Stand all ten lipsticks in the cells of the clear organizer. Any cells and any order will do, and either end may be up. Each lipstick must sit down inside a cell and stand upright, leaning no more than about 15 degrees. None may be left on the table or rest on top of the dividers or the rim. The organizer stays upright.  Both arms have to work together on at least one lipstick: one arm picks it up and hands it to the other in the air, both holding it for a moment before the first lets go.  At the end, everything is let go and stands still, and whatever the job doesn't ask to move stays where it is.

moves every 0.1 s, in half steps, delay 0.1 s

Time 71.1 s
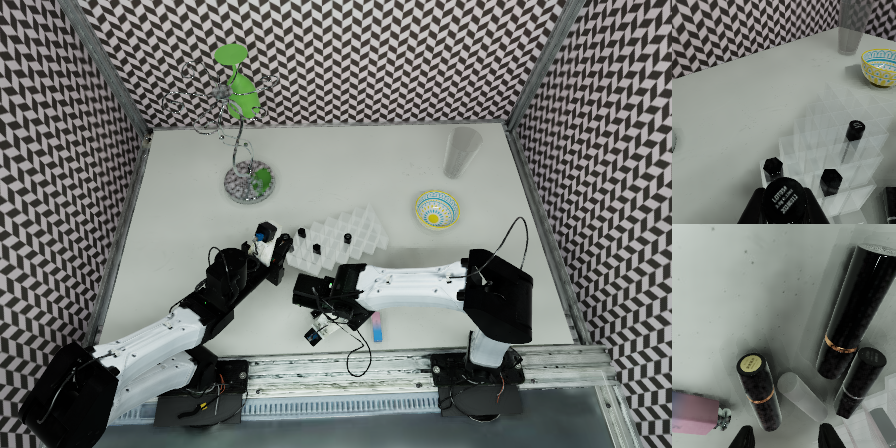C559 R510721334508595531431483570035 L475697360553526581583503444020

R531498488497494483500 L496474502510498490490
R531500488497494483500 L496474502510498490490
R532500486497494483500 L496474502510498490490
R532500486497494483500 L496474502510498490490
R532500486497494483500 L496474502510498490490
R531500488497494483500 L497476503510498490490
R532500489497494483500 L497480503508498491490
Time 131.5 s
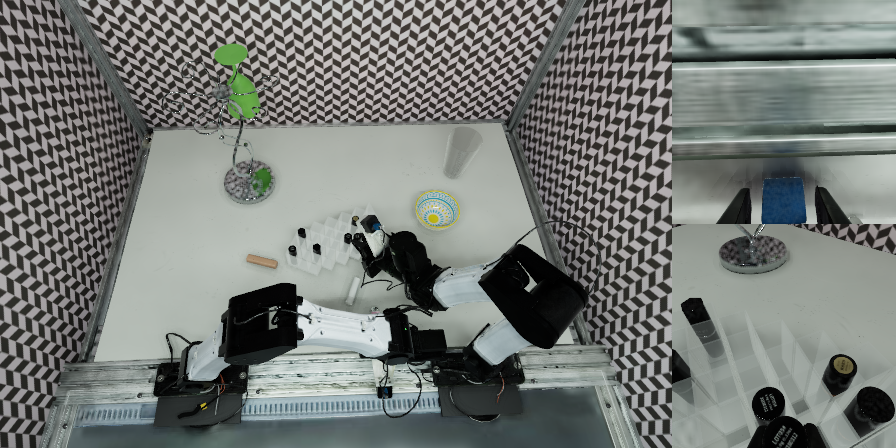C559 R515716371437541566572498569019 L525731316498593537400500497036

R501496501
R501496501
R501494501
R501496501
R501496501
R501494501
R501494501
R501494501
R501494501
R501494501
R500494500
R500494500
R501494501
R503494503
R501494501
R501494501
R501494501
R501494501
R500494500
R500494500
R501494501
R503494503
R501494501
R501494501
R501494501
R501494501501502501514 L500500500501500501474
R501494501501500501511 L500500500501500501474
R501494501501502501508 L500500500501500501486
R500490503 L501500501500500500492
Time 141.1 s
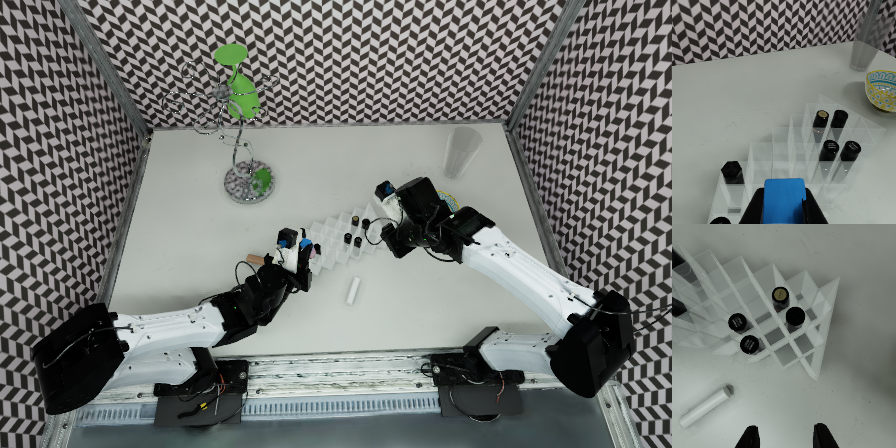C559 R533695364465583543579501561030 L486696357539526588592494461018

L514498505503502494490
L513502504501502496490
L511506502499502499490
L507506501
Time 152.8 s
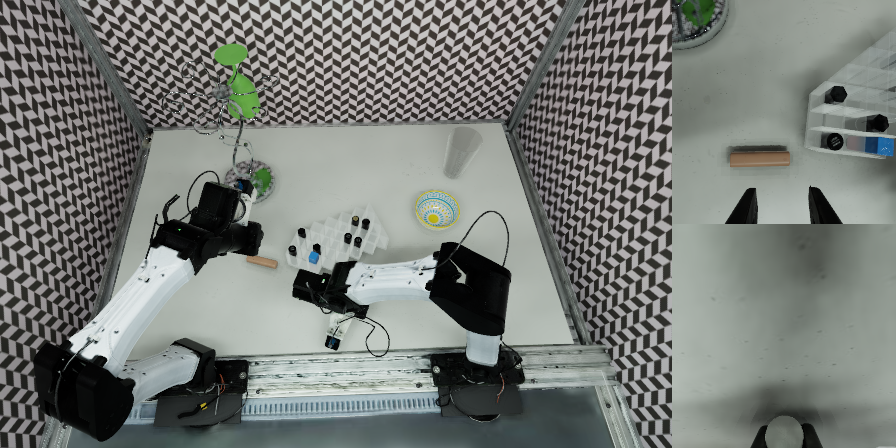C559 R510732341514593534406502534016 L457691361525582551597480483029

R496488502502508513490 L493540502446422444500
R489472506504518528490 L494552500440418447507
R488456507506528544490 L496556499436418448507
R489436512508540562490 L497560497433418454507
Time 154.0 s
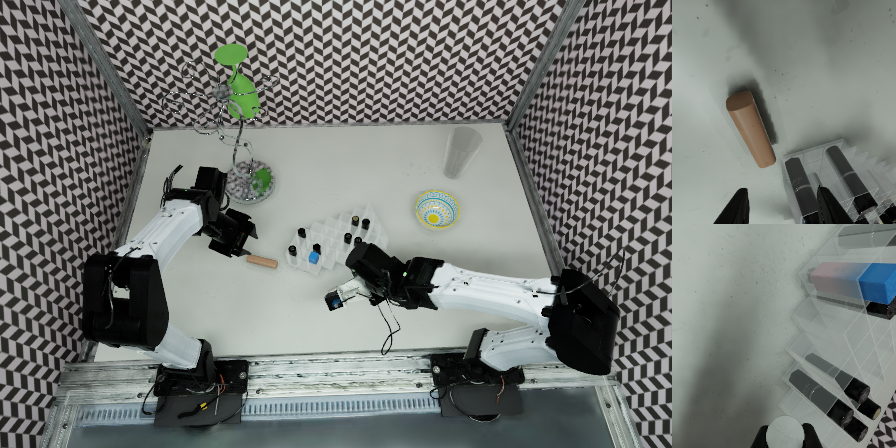C559 R516709350464578551469438572016 L451715366536593511537475589038

R496414540494554609490 L501542487470484497500
R497412544491552612490 L501528487477490498500
R499410548491550615490 L500520486483492498500
R500408552490546616490 L501516482484494499500
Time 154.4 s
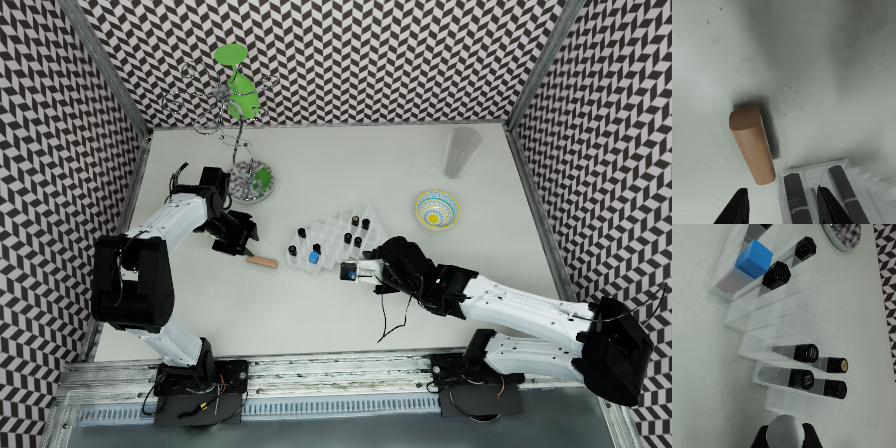C559 R521701357449560562520438576016 L451718367536593507533480592038

R502408557488544618490 L501518479484496499500
R505414556488540612490 L501518479486496500500
R506420555489534608490 L501518479486496500500
R506434547490526598490 L501518479486496500500
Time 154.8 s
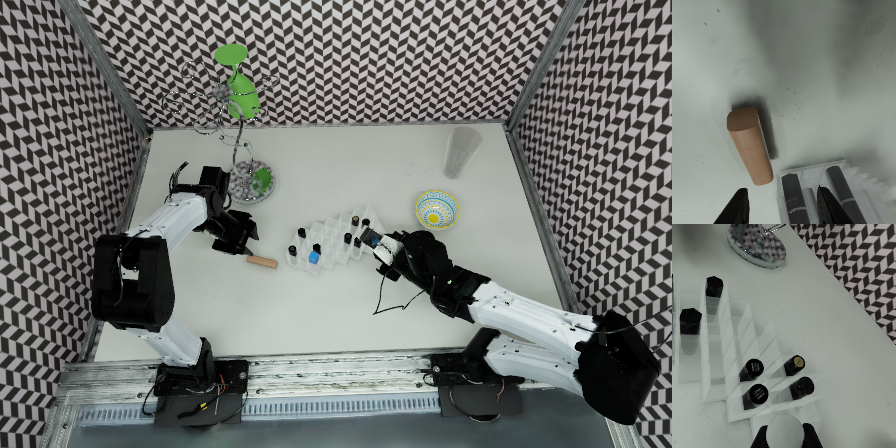C559 R524696366445540573562462569016 L451718367537593507533480592038

R507448542490520587490 L501518479486496500500
R504464531491514571490 L501518479486496500500
R501476523492508558490 L501516479486496500500
R496486513496504543490 L501514482487498499500
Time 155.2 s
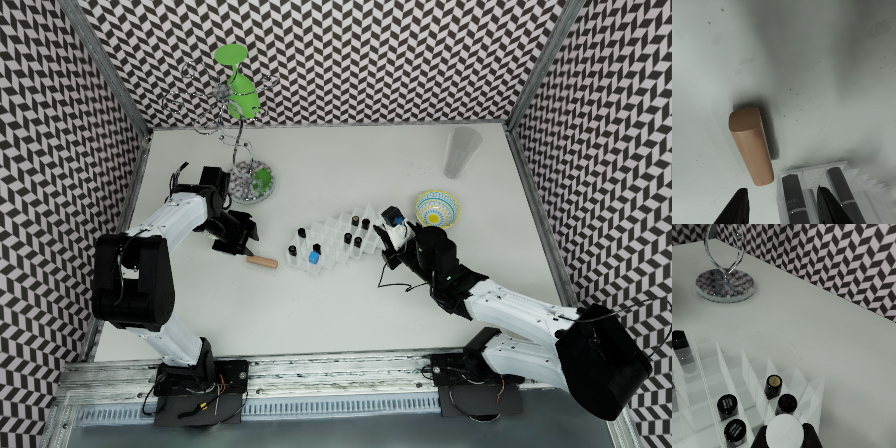C559 R527697372444531577578488561016 L451719367536593505531483593038

R496494504497500530490 L501510484492498500500
R494484500502498524490 L502508489
R496474499505498521490 L501506490
R496470499508498518490 L501506490
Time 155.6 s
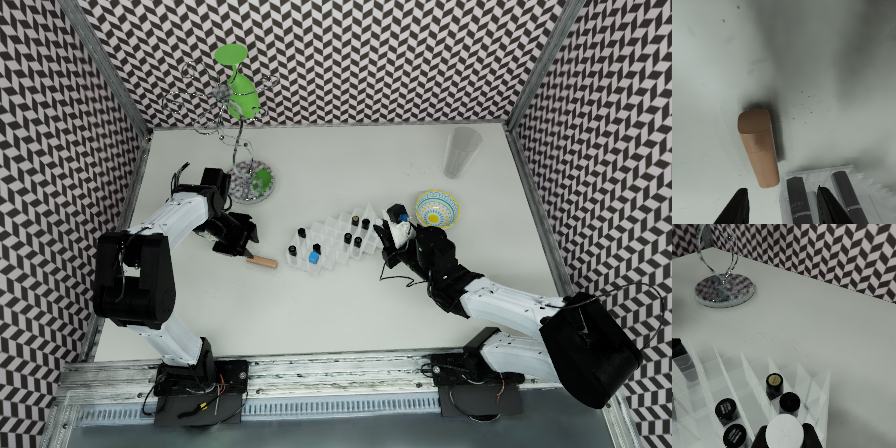C559 R527700373444531577580496560016 L450719366536593504530484594038

R494472497508498515490 L501506490
R494474497508498515490 L501506490
R496474499508498515490 L501506490
R497474497506498514490 L501506490
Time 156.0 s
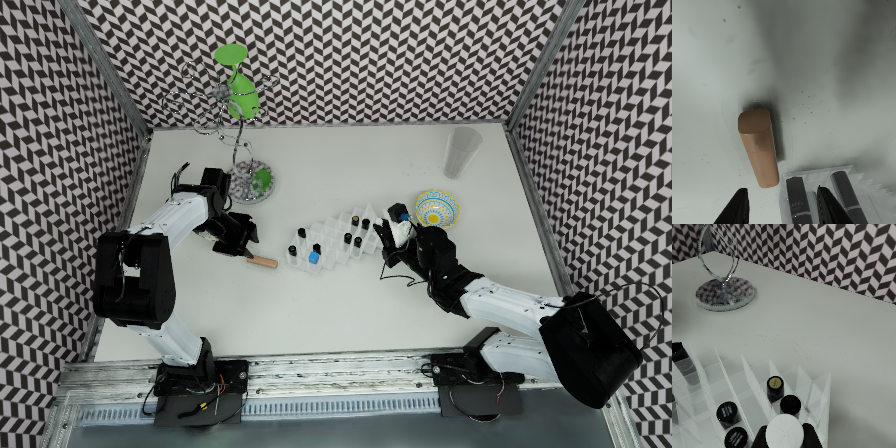C559 R527699373444530577580497560016 L450719366536593504530485594038

R497476497507498512490 L501506490
R497476497507498512490 L500504492
R497476497507498512490 L500504494
R497476497507498512490 L500504494
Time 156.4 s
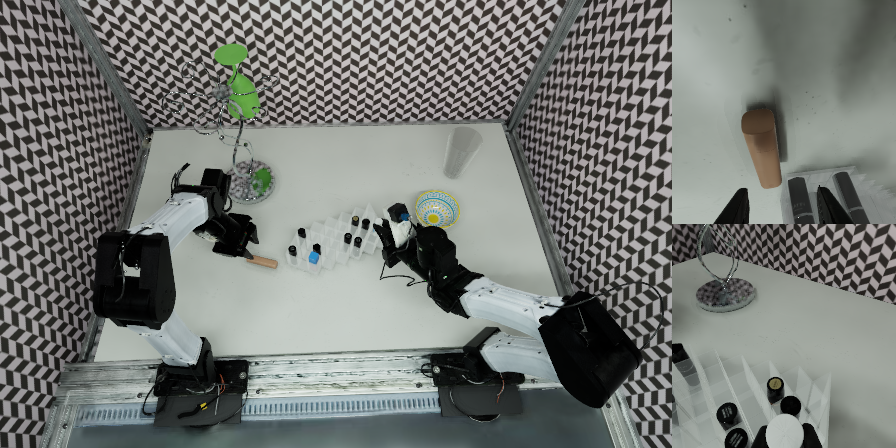C559 R527699373444530577580497560016 L450720366536593503530485594038

R497476497507498512490 L500504494
R497476497507498512490 L500504494
R497478497506498511490 L500504494
R499480499504498507490 L498502496
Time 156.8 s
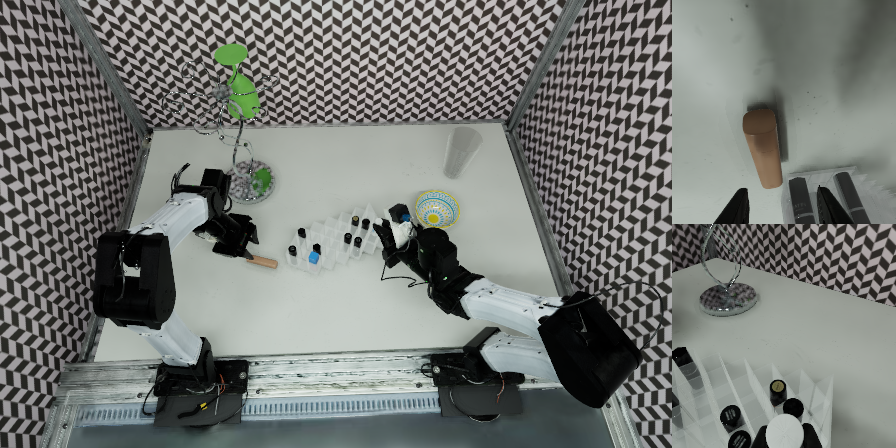C559 R527698373442527577580499561016 L450720365536593503530486594038

R500484500503498506490
R500486500
R500488500
R499488499
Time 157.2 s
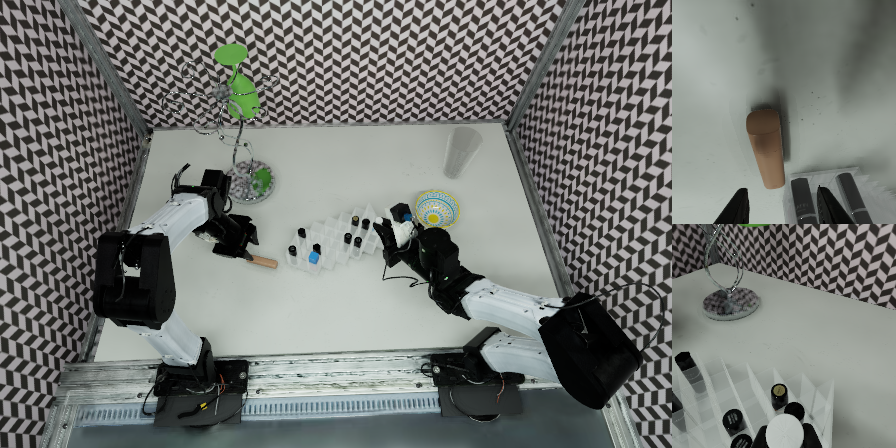C559 R527698373441527577579500561016 L450720365536593502530486594038

R499490499
R500490500
R500490500
R500490500
R500490500
R500490500
R499496501 L501504499
R497502503500500500490 L500506497
R499506501 L500506497
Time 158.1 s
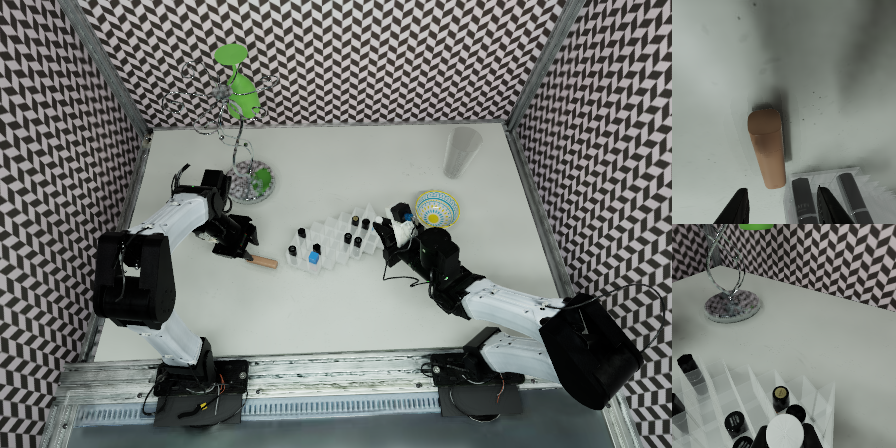C559 R526696373441525577579500561016 L450721364536593501530487594038

R497516503 L499506501
R497520503494502497490 L500504506500500500500
R496526504493502499490 L497504509
R497524503493502499490 L498504511
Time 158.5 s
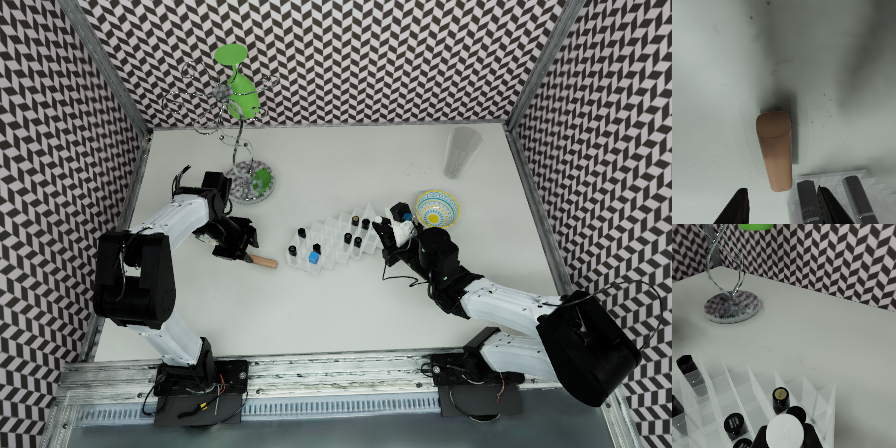C559 R526698373441526576579501561016 L450722364536593500530489595038

R499524504494502497490 L498504511500500500500
R499524504494502497490 L499504513
R499524501493502496490 L496504513500500500500
R499526501493502496490 L495504514
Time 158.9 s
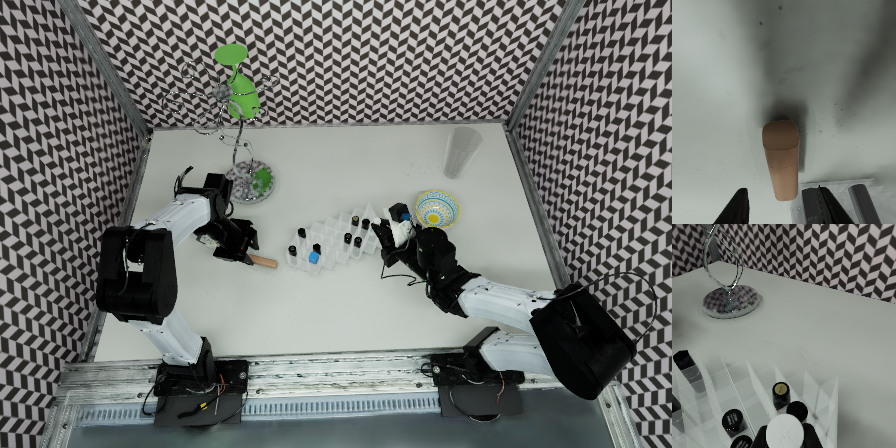C559 R526700373441528576579502561016 L450724363536593497530491595038

R500526503494502495490 L495506514500498500500
R499530504494502495490 L496506516
R499528504494500495490 L495506517500498500500
R497526506 L495506517500498500500
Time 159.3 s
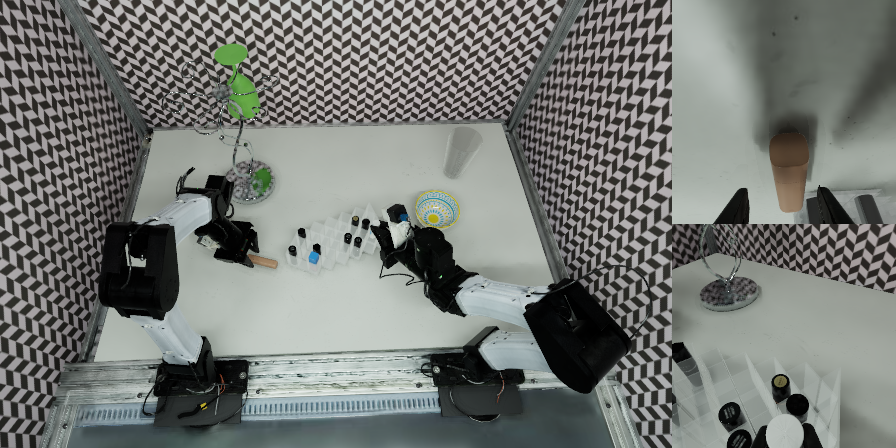C559 R526703374442531575580502561016 L450726362536593494530495595038

R497524506498500493490 L494506519
R496524504500498492490 L495506517500498500500
R494522503500498492490 L495506517
R494520503501498493490 L495506520500498500500
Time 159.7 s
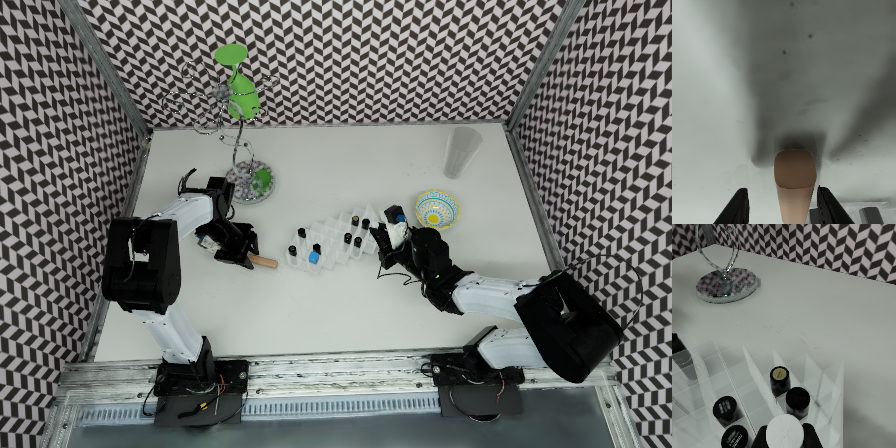C559 R525706374442533575579502561016 L450728362535593491529498596038

R496522502500498492490 L495506520
R497522503500498492490 L495504520500498500500
R499524501500498492490 L495504517
R497524503500498492490 L496502519
